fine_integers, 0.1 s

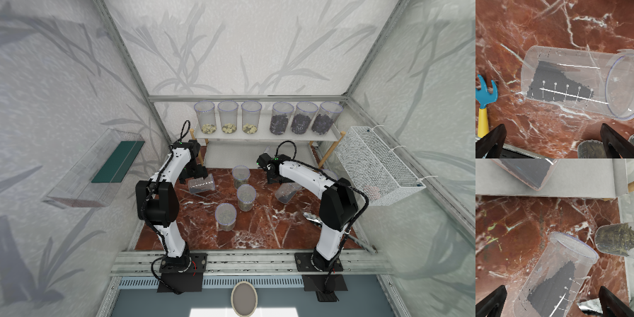R 366 -191 125, 33 -50 -80, -18 -87 46, 93. L 352 292 132, -1 9 -100, 37 -93 -9, 93. Camera -53 61 802, 64 0 -77, -1 -100 0
36630,-19135,12519,25792,-1284,5111,9257,35215,29171,13247,-29978,-5715,-41,9296

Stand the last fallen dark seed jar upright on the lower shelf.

36999,-19023,12511,25566,-811,5185,9360,35256,29083,13002,-30070,-4764,-116,9360
